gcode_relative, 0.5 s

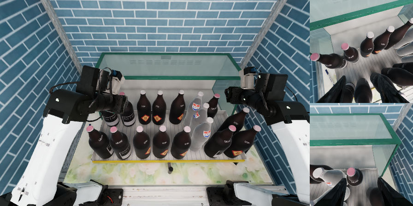R 363 -307 382, 85 -2 -52, -2 -100 1, 59. L 300 199 383, 66 -24 -72, -34 -94 0, 60. Camera -61 61 798, 65 -2 -76, -1 -100 1

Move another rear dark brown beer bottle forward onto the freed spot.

T1 G91 G1 X10.4 Y17.6 Z-2.1 A-0.2 B-0.4 C3.1 S59.9
T2 G91 G1 X0.0 Y0.0 Z0.0 A0.0 B0.0 C0.0 S59.5
